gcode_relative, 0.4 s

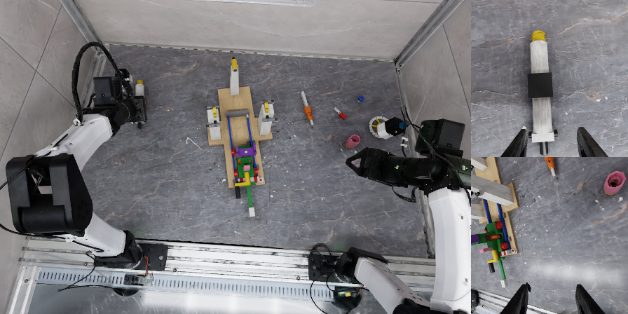R 253 -286 198, 37 36 -86, -7 -91 -41, 48. L 442 352 79, 59 4 -81, 11 -99 3, 48. Camera 23 20 829, 34 1 -94, 6 -100 1

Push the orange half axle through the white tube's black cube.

T1 G91 G1 X0.0 Y0.0 Z0.0 A0.0 B0.0 C0.0 S47.8
T2 G91 G1 X-0.2 Y1.9 Z-0.4 A-0.2 B0.1 C0.3 S47.8
